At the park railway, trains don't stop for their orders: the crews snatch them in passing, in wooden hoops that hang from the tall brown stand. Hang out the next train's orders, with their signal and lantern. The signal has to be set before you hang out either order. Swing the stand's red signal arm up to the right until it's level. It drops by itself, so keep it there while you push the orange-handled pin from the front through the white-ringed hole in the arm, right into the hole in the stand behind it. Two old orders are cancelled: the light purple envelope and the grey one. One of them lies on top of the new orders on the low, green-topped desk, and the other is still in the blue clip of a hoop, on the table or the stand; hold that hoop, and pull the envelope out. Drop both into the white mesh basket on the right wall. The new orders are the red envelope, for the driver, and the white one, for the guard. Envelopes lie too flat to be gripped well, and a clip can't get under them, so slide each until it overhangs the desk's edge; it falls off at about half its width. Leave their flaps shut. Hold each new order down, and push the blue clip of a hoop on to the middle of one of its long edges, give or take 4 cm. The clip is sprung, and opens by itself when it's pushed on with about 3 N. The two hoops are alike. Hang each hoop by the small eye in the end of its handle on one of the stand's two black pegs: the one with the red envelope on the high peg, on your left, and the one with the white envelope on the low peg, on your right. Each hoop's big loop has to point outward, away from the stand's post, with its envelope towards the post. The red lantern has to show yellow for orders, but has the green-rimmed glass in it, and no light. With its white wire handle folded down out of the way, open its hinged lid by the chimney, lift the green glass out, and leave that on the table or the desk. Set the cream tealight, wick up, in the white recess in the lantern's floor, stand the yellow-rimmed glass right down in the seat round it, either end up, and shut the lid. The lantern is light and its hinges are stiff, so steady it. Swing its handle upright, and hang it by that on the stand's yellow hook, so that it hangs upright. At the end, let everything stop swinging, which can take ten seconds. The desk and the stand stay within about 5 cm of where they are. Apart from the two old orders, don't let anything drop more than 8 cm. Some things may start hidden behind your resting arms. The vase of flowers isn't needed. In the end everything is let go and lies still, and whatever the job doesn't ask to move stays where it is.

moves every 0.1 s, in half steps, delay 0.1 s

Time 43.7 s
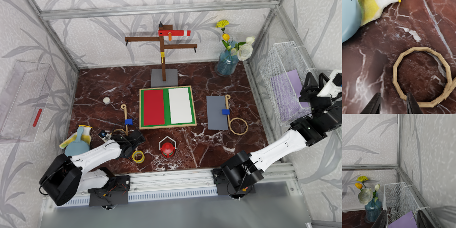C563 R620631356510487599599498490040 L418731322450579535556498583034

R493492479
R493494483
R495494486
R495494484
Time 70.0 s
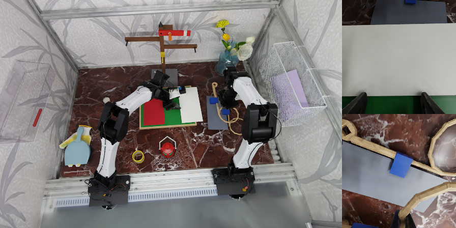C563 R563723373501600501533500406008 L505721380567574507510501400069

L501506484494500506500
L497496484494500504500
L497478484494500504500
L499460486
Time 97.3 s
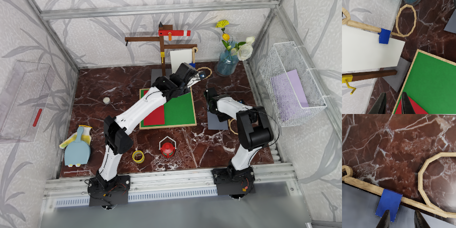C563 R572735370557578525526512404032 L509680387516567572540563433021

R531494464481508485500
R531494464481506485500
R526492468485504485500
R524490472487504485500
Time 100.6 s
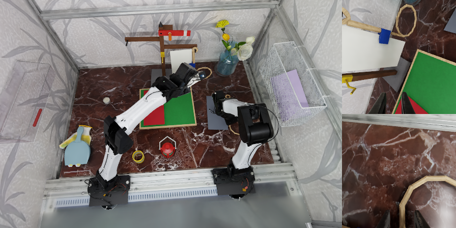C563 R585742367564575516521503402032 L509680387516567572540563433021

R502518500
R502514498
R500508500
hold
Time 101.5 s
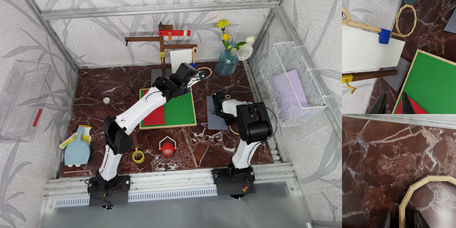C563 R585744367564575515522501403032 L509680387516567572540563433021

R500500500500500500468
R500500500500500500488
R500500500500500500493
R500500500500500500493
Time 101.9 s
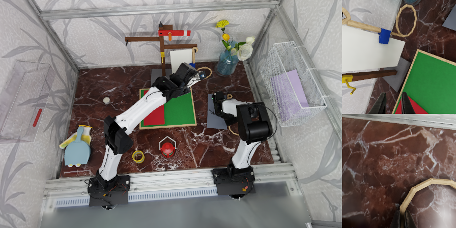C563 R585744367564575516522501403009 L509680387516567572540563433021

R500500500500500500493
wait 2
R498472498 L499502480493506487514
R498442498 L499504460488512473514
R480426499499500514493 L498506444483518461508
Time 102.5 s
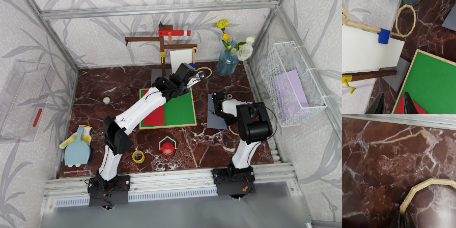C563 R585744366565575515522500403008 L508680386518568571540561432030

R464414505504498526493 L502498444481520451500
R441422506503496542493 L512494449482520447500
R428436497499496550493 L520500447480520444500
R416446492496494556493 L522506443480522444500
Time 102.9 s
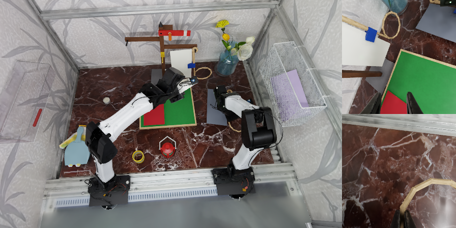C563 R581733368556581516523504403008 L505680376537569562544546423033

R410448492496492560493 L522506439478524444500
R404444491498492562493 L520500441478524444500
R402440493500492562493 L520494441480524444500
R400438495500492564493 L520494439480524444500
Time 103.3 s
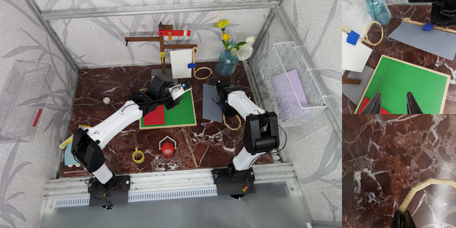C563 R571726368534593515524507403008 L504682366558564550545526415033

R400438495500492564493 L518494437478524444500
R398434495500490564493 L518492437478526444500
R398432495500490564493 L516492437480526444500
R400428495501492566493 L515490435480526444500
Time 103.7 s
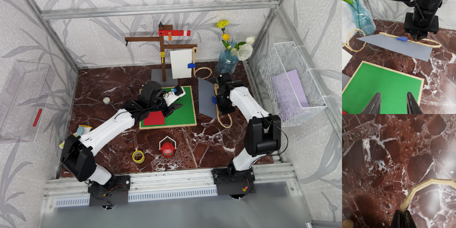C563 R559720368508599514524512404008 L504683357576553537540506409033

R400426495503492566493 L513488433480526444500
R400422495503492566493 L511484435480526444500
R398418497503492566493 L509482434480526444500
R400414499503492568493 L507480454487520457500
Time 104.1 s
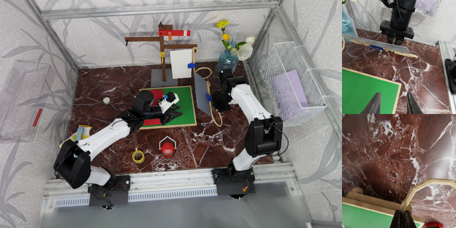C563 R546713367481598511524516404008 L504685347590536524530487406033

R400414499503494568493 L506478474494514472500
R400414497503494568493 L505476490501508482500
R398414499503492570493 L500488494501506490500
R400408503505492571493 L498498494498504494500
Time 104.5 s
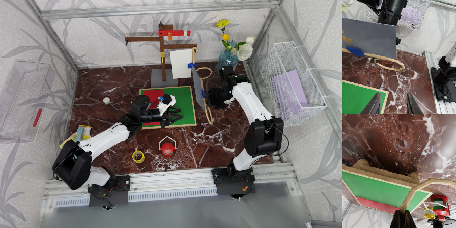C563 R535706367457590509521520404008 L505682344596524518523480405033

R397402507507492573493 L498506496
R419416506508494557493 L498508496
R421418505508492555493 L498508498
R428420503508492551493 L500506500
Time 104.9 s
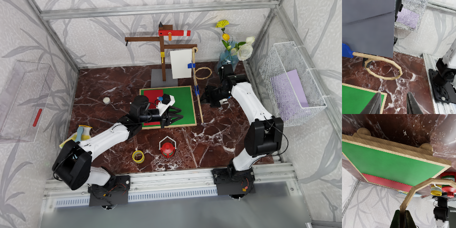C563 R525699367437577508516523404008 L505681343596521516521479404033

R428422501508492551493 L500506500
R442432500507492541493 L500506500
R450438497507492539493 L500506500
R454442495505494536493 L500504502
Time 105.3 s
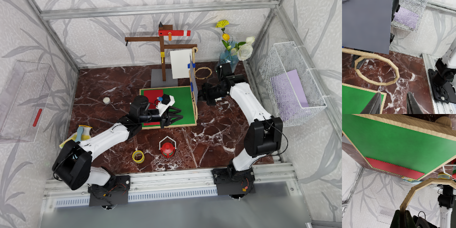C563 R518694369426567508513526404008 L504681343596521516520479404033

R456444493506492534493
R457442491508492533493
R461440491508492533493
R463444491508492531493
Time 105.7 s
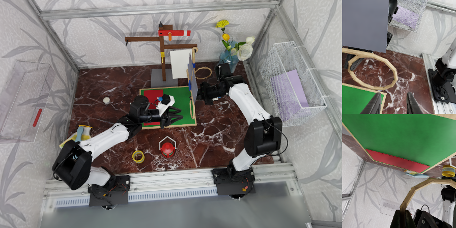C563 R515692369421560508510526404008 L504682343596521516520479404033

R465440490510492531493
R467440490510490529493
R471442488510490525493
R477446488510492523493
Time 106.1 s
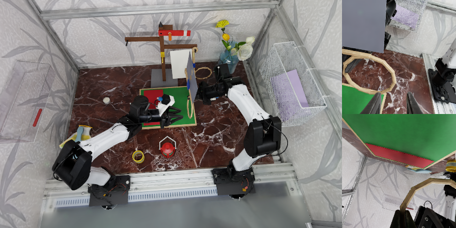C563 R512691370417556508508526404008 L504682343596521516520479404033

R479448486511492521493
R481450487511492519493
R481450487511490519493
R483452485511490517493
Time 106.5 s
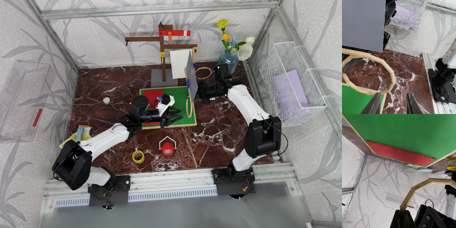C563 R511690370416554508508526404008 L504682343596521516520478405033

R485456487509492515493
R489468491505494512493
R492482495503496508493
R496496500
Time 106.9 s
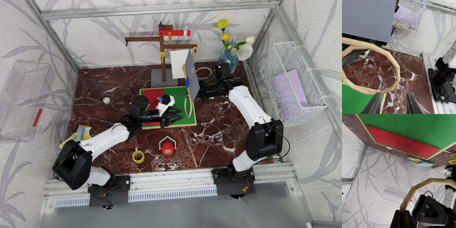C563 R509684368413548507509531405008 L504682343596522516521478405034

hold
hold
R502506500
R502506500
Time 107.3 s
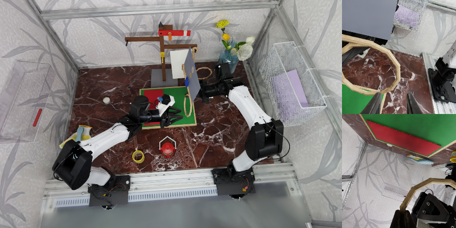C563 R509684368412547507509532406008 L504682343596522516521478405034

R502506500
R502504500
R502506500
R502504500
R502504500
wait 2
L520498501496502500500
L538498503494502500500
L544498503492504499500
L540500499490502499500
L534498498492502497500
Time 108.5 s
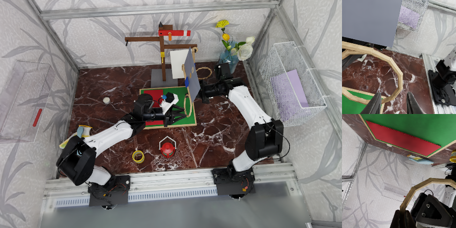C563 R509684368412547507509532406008 L509682345596522514520476405034

L530498498494500498500
L526498498
L520494497498500498500
L518492499
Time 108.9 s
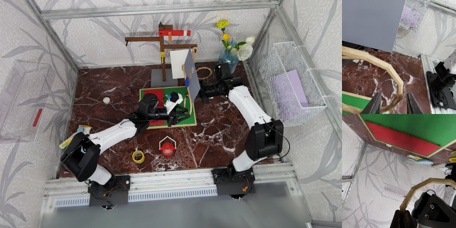C563 R509684368412547507509531405008 L513683345596523513519472406034

L520492499
L524496500
L522496498
L516492497
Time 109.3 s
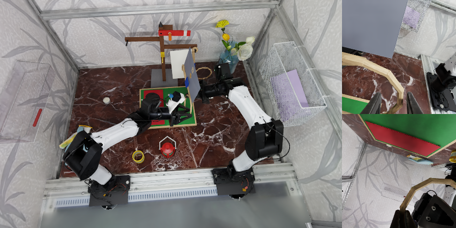C563 R509684368412547507509531406008 L515684345596524513519472406034

L510490497
L508488499
L508488497
L508488497
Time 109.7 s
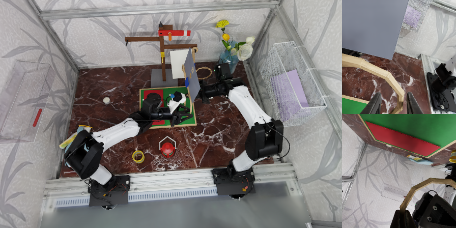C563 R509684368412547507509531406008 L516684345596524513520472406034

L506490496
L504494498
hold
hold
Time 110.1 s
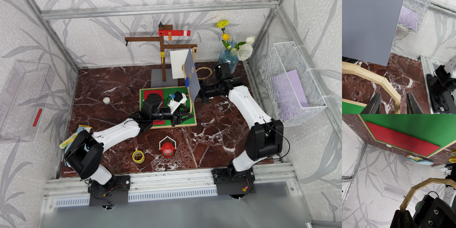C563 R509684368412547507509531406008 L516683345597522513519472406034

hold
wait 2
L500502498498500500491
L500500494498500500491
L500500494500500500470
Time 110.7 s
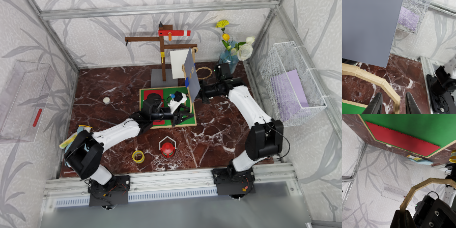C563 R509684368412547507509531406008 L517682345597522513519472406028

L500500496500500500475
L498502498500500500492
L498500498500500500493
L498500498500500500493
L498502500500500500493
L498500498
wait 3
R500500500498500500527
R500500500498500500527
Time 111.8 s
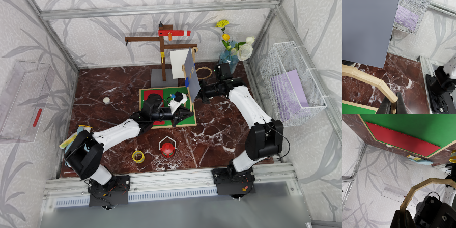C563 R509684368412547507509531406011 L517682344597522513519472406008

R500500500500500500520
hold
hold
hold
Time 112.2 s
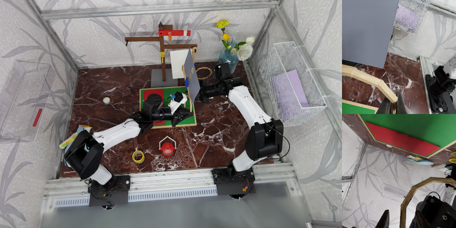C563 R509684368412547507509531406034 L517683344597522513519471406008

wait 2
R526486498
R552474496
R565464492504498494511
R565468486507496488511
R552478478514490479506
